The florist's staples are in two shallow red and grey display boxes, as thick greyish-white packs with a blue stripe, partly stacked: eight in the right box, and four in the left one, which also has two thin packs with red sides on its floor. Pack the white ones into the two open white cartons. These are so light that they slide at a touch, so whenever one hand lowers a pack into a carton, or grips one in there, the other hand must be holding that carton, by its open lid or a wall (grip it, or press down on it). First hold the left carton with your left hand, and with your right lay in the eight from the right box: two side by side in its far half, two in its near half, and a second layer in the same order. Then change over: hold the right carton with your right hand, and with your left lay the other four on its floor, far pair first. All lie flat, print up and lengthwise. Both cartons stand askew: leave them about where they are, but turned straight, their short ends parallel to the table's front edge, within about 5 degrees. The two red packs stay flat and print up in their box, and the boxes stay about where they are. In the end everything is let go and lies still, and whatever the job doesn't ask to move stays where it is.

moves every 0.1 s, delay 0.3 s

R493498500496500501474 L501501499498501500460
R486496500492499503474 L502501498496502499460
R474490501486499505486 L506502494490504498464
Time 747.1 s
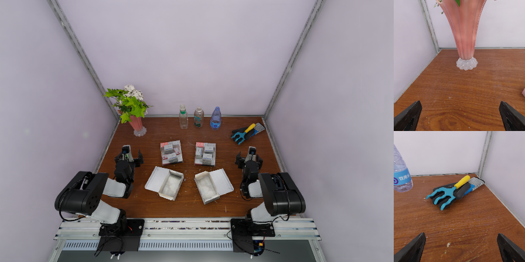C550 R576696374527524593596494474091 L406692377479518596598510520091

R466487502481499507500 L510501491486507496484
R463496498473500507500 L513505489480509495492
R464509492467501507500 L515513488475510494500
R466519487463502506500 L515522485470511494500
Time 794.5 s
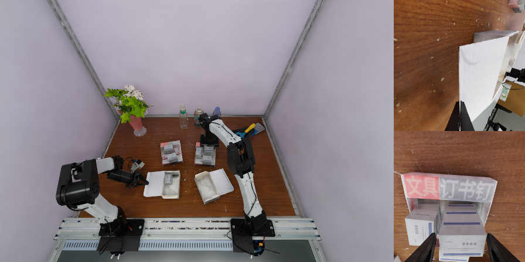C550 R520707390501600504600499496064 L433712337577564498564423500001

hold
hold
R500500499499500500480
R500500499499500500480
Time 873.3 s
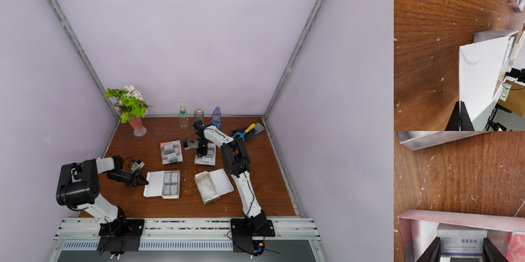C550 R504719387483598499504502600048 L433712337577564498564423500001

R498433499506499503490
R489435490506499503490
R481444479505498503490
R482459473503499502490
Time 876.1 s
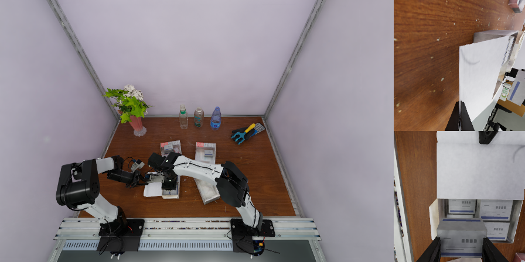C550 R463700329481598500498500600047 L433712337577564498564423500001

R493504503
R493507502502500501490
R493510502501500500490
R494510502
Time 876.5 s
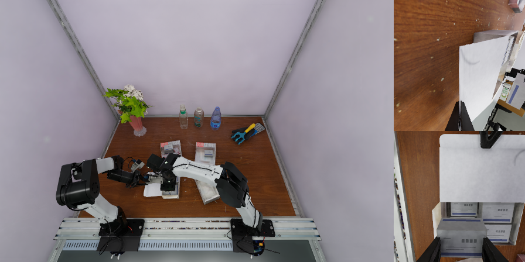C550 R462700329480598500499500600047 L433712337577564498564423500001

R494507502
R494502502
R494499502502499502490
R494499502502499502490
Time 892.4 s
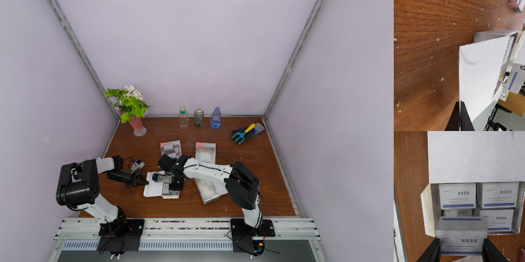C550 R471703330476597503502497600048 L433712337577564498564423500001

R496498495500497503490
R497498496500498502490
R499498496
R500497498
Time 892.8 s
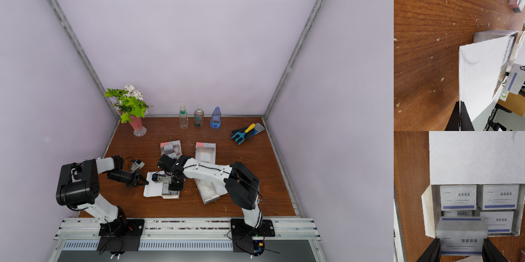C550 R470703330475597503501497600048 L433712337577564498564423500001

R500497499
R501497500
R500497500
R500496500
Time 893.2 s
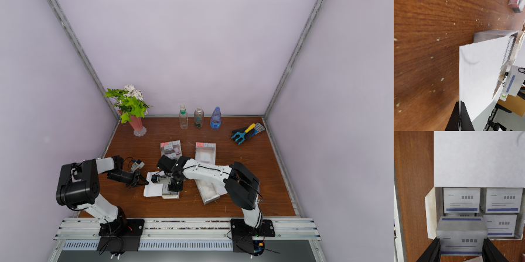C550 R469704329474597502500498600048 L433712337577564498564423500001

R500496500
R500496500
R500496500
R500497500
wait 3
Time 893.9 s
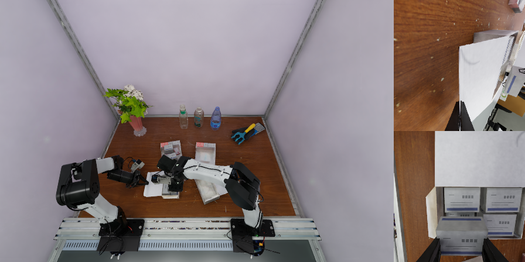C550 R469703329474596502500497600048 L433712337577564498564423500001

hold
R501504501500500499508
R501507501500500498500
R501510501
R501511502500500497500
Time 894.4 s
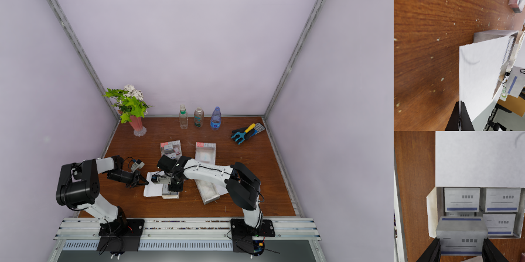C550 R469703329473596502500497600048 L433712337577564498564423500001

R501514502499500496500
R501516502499500496500
R501517502499500496500
R501516502499500496500
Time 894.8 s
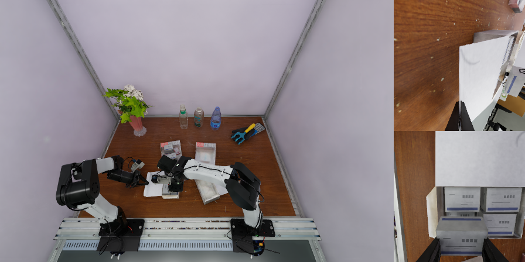C550 R469703329474596502500497600048 L433712337577564498564423500001

R501515502499500496500
R501515502499500496500
R501514502499500496500
R501514502499500496500
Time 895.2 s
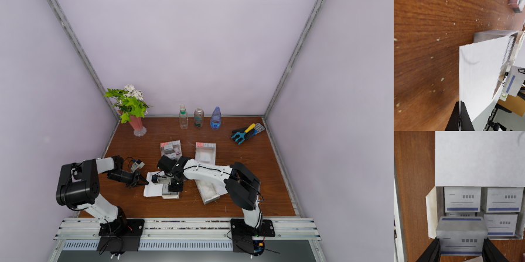C550 R469703329474597502500498600048 L433712337577564498564423500001

R500511502
R500504503
R499499503
R498497503
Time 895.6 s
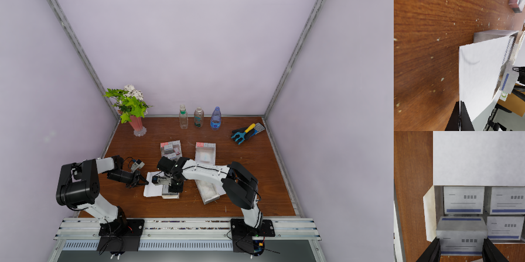C550 R470707329477597501500499600048 L433712337577564498564423500001

R498497502
R499497502
hold
hold
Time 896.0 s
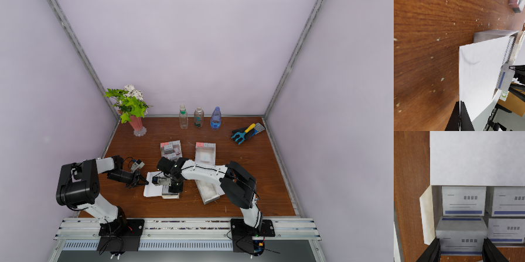C550 R470707329478597501499499600048 L433712337577564498564423500001

hold
R504501499500500499500
R507501498500500497500
R508503499500500497500
R508505499500501496500
R505509499499501496500
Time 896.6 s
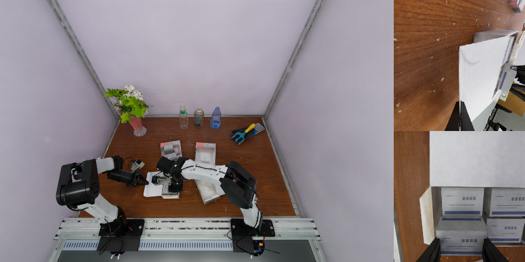C550 R470707330478597501499498600048 L433712337577564498564423500001

R504514499499500496500
R502518499498501496500
R501519499498501497500
R501515499498501498500
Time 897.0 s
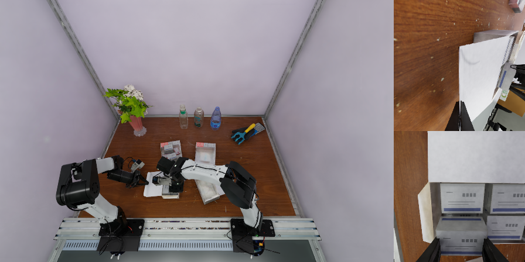C550 R471708330480598501499498600048 L433712337577564498564423500001

R501512498
R502508498498501499514
R502506498499501499512
R502505498499501499507
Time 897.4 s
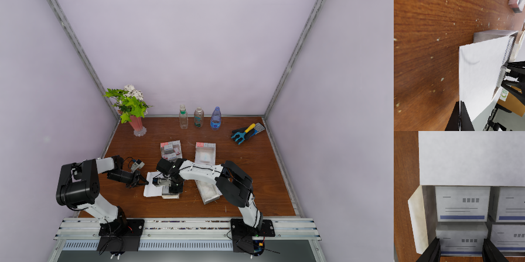C550 R471712330482598500499499600048 L433712337577564498564423500001

R501505498
R502505498
R502505498
R502498499500500500500
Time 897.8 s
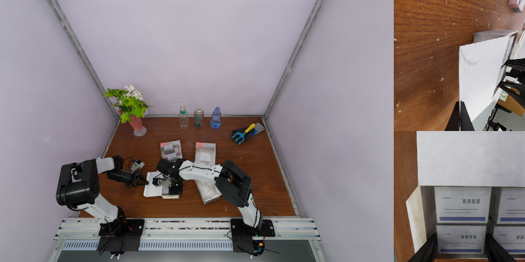C550 R471712330482598500499500600060 L433712337577564498564423500001

R502492499501500502500
R502481499502500504500
R501471499503500506500
R507456500500505505500
R511446501497511505500
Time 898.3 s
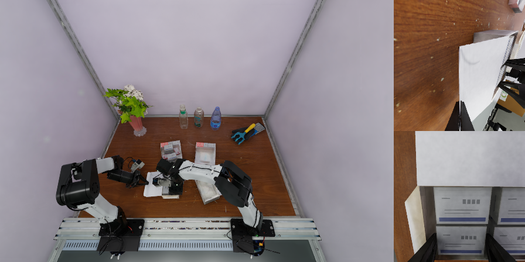C550 R471713330482598500499499600060 L433712337577564498564423500001

R511453501496511504500
R517463503494515504500 L500500500500500500536
R526474503492518502500 L500500500500500500536
R537481504491520502477 L492493500500500500523
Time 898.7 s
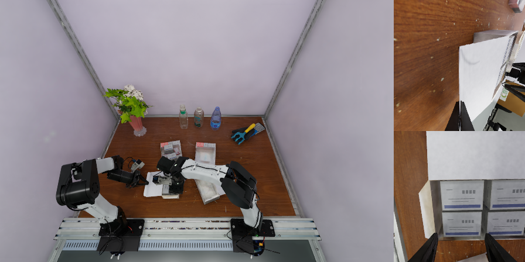C550 R472703330479598501505500600060 L433712337577564498564423500001

R545486504490520502477 L484487500
R542489502491517502487 L482484500
R540489503492517503500 L485481503501499503500
R539490503492516504500 L492480503500499505500
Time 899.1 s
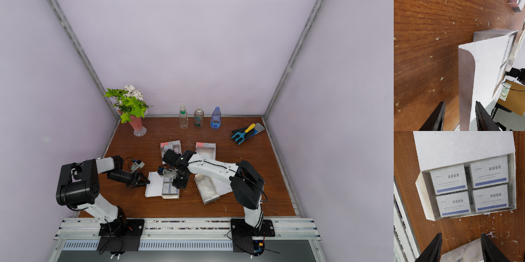C550 R481699333479598498524507597038 L432711337577564498564423501035

R537491502493515503500 L495481505499499506500
R538490504493516504500 L502481512500496510529
R539490503492516504500 L509485516499493514529
R537492501492515503500 L513488516499492514516
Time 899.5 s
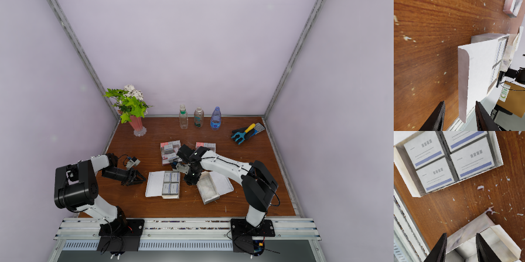C550 R493699335479598495539513591037 L428707339575566501566425501035

R538492502492515503500 L513489524501489516500
R539493500492515503500 L512490530502486517500
R537493499493514503500 L511491532503486517500
R539492500493514503500 L512489534504486517500
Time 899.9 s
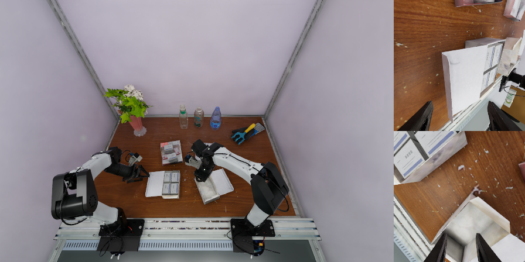C550 R505699338476597493555519582037 L432702341568574502574432502064

R539492499492514503500 L511490537505484518500
R536493499493513503500 L510490535505485517500
R538494498492514503500 L513491539506485518500
R538494497491515504500 L515492543506483520500
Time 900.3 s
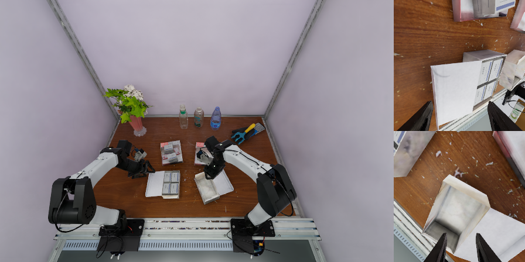C550 R518699341474596491568525569037 L438700346555583505583445508064

R530494496493512504500 L512495538505486517500
R527496495494510503500 L514497539505485516500
R525497494494508503500 L514498541506485516500
R522498494494507503500 L514498540506486515500
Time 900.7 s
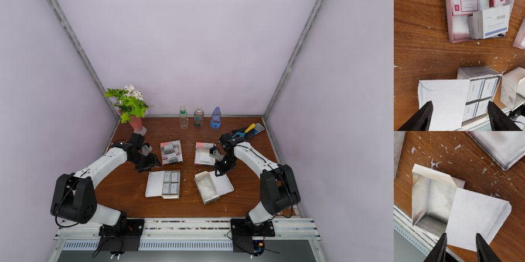C550 R533699345471595489581531550037 L447697355537592512591462514064

R526501496494508503500 L518499537505488515500
R524504495493507503500 L514500534505488515500
R522505494493506503500 L512501532505488514500
R518505493494504503500 L509502526504489512500
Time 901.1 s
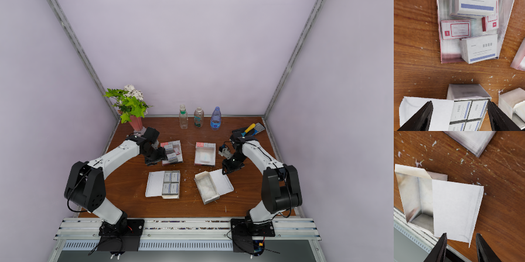C550 R541699346469594489585533540037 L454697364524596516594473522064

R508502492496501503500 L505501522504490511500
R502500491497500503500 L504501520504492509500
R498499490497499503500 L503500518504493508500
R498498491497499502500 L502501515503494507500
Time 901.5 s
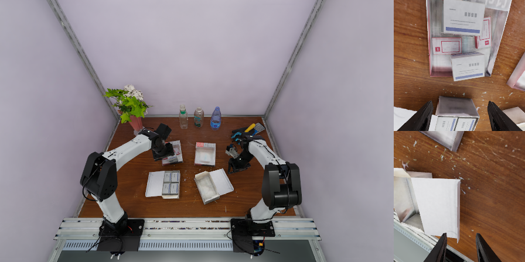C550 R548701347467594488588535533037 L459698371513597519595482527064

R498498491497499502500 L502500514503495507500
R498498492497499502500 L503500514503495506500
R498498492498499502500 L504500514504496506500
R499498494 L503501513504496506500
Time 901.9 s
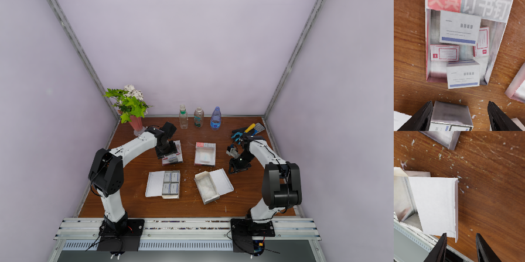C550 R548701346467594488588535532037 L461699375506598520594488532064

R500498496 L501501511503497505500
R500498499 L499500509503497504500
R500498501 L498500508503497503500
R500498501 L498499508503498503500
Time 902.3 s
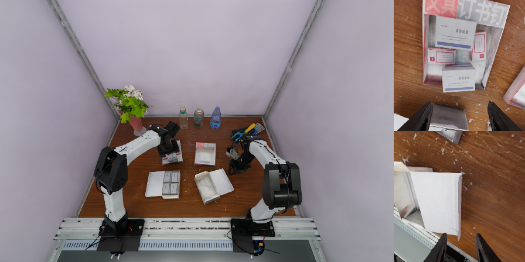C550 R548701344466593485587537532037 L463699376503598521594490533064

R500498501 L499499508504498503500
R500498501 L499499508504498503500
L499500507503498502500
L500500506
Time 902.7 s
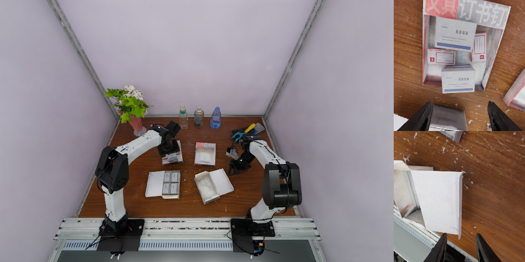C550 R548701344465593485587538532037 L462699377501598521594492534064

L501500505
L501499503
L501499502
hold
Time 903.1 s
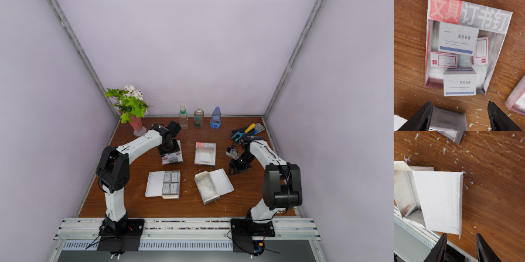C550 R548701344465593485587537532037 L462699378498597522593494535064

hold
hold
hold
hold
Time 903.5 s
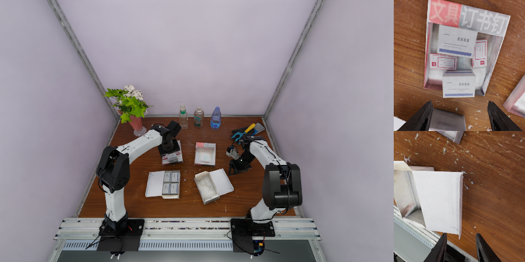C550 R548701344465593485587537532037 L462699378499597523593493535064

R497509500
R493517499500501500500
R493516499
R492516501
R491516503
R491518502
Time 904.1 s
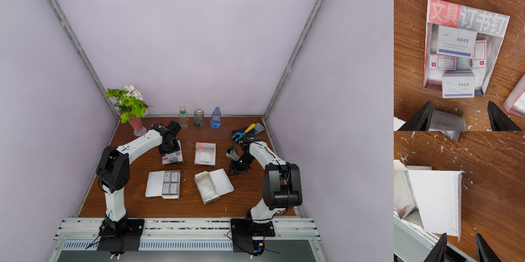C550 R547704343466593485587538531037 L462699379499597523593493535064

R492515502
R493513503
R493513502
R493514500
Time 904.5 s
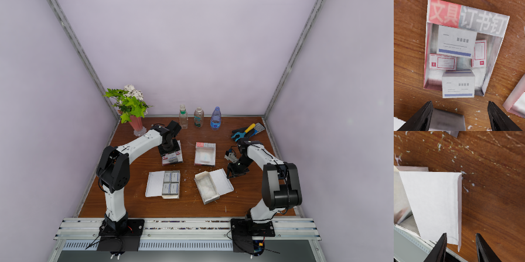C550 R546707343466593486587537531037 L462699379499597523593493535064

R493515499
R493515500
R494513500
R495510501
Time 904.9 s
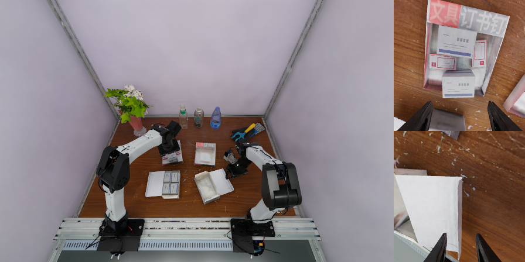C550 R545710343466593487587537532037 L462699379499597523593493535064

R496508501
R496507500
R497507499
R497507498
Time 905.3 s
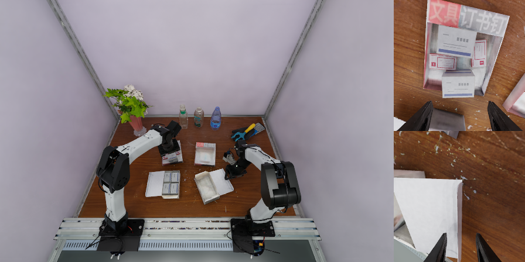C550 R544712343466593488588537532037 L462699378499597523593493535064

R497505498
R498503500
hold
hold
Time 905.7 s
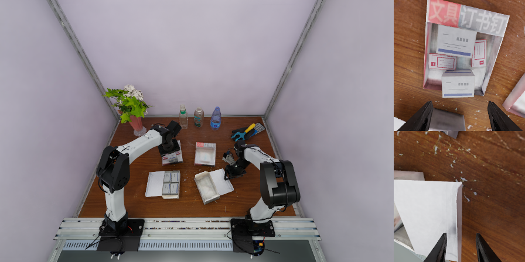C550 R544713343465593487587537531037 L462699378499597523593493535064

hold
hold
hold
R500499500500500500464
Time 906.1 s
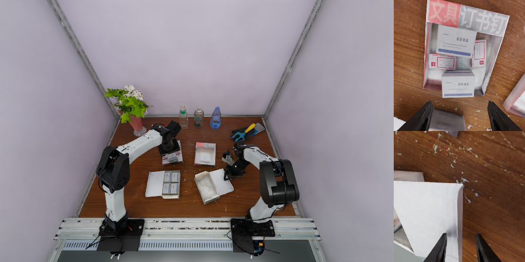C550 R543714343465593486587537531037 L462699378499597523593493535064

R500499500500500500464
R500499500500500500485
hold
hold
hold
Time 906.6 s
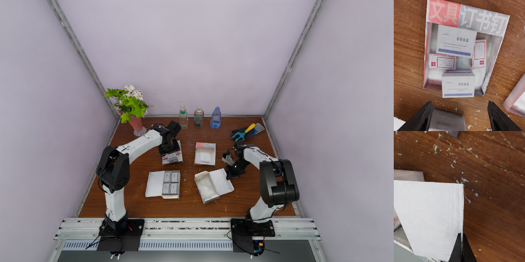C550 R543714343465593486587537531001 L462699378499597523593493535064

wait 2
R501493500
R500487500
R501485498499503503500
R502485496498505506500
R503488492497508510500
R504490490497511513500
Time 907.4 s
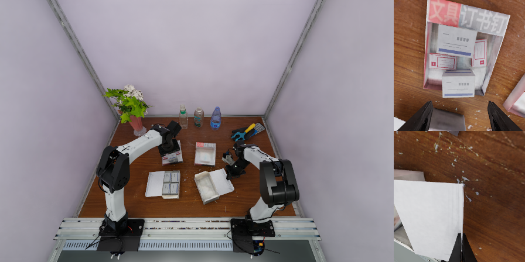C550 R543713342465593485587538531001 L462699378499597523593493535064

R504493486497513517500
R502495483497513519500
R500495483498513520500
R498494485500513521500
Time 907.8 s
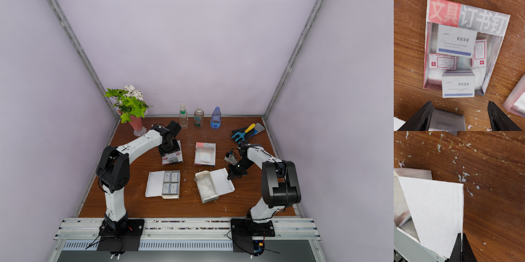C550 R544711340454588485586548519001 L462699378499597523593493535064

R497493487501512520500
R497493489503512519500
R498496492504510516500 L500505500499501501500
R499499494505508514500 L500509500
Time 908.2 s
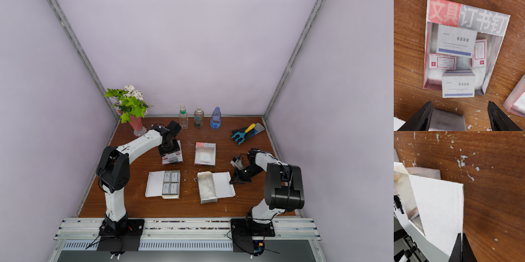C550 R545711335438578489578562504001 L462699378499597523593493535064

R499500497505505510500 L500511500498502502500
R500501499505503507500 L501513500497502502500
R500502500504501504500 L502514502497502502500
R501503501502500503500 L502517501497502502500
